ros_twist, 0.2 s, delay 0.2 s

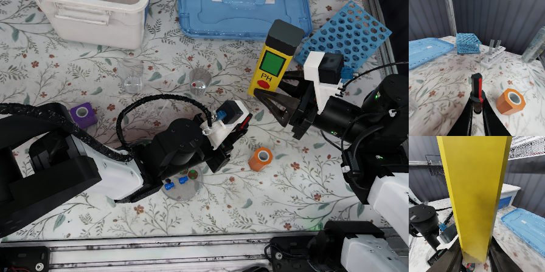R 265 -165 210, 50 86 -9, 86 -50 -3, 35. L 243 -149 64, 45 -85 -28, -87 -49 8, 14. Camera -1 3 694, 34 -12 -93, -4 -99 11

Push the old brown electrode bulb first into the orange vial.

right_twist: {linear: {x: -0.001, y: 0.000, z: 0.002}, angular: {x: 0.01, y: 0.01, z: -0.01}}
right_gripper: {position: 0.000}
left_twist: {linear: {x: 0.001, y: -0.001, z: -0.002}, angular: {x: 0.00, y: 0.00, z: 0.00}}
left_gripper: {position: 0.000}
